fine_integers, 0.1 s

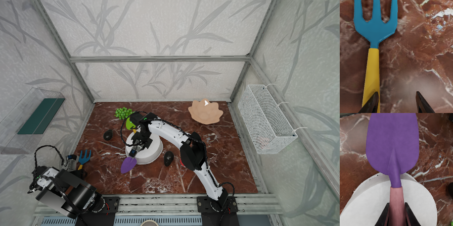R 250 118 128, -22 41 -88, 38 87 31, 21. L 140 432 38, 45 -6 -89, 10 -99 12, 51. Camera -126 -63 886, 64 0 -76, 0 -100 0
24993,11814,12751,-4881,-27508,-5481,2078,13976,43197,3831,29595,1900,6945,5115

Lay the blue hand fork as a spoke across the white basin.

24546,12647,14005,-4541,-27260,-6005,931,15334,46188,5706,30450,1225,8204,5028
